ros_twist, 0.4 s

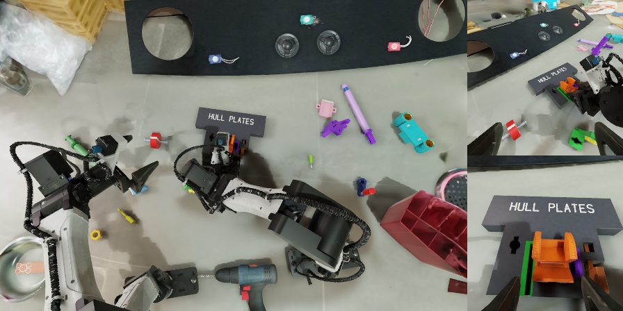R 350 7 55, 79 -22 -58, -26 -96 1, 63. L 324 209 223, 57 -74 -35, -79 -62 1, 94. Camera 87 17 829, 30 -5 -95, -15 -99 0

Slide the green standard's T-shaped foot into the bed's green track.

right_twist: {linear: {x: 0.000, y: 0.001, z: 0.000}, angular: {x: 0.00, y: -0.01, z: 0.01}}
right_gripper: {position: 0.064}
left_twist: {linear: {x: 0.000, y: 0.000, z: 0.000}, angular: {x: 0.00, y: 0.00, z: 0.00}}
left_gripper: {position: 0.094}
